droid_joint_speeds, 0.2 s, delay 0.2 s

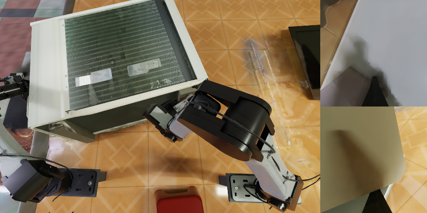R joints 57 139 57 19 52 99, 325 -50 235, 81 -19 -56, -53 -64 -56, 0. L joints 51 175 138 -62 59 2, 417 600 216, 61 -60 -51, 47 -24 85, 0. Camera 54 0 887, 36 2 -93, 3 -100 -1

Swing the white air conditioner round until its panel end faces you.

[0.00, 0.02, 0.03, -0.03, -0.01, 0.05, 1.00, 0.02, 0.03, 0.03, 0.00, 0.09, 0.00, 1.00]
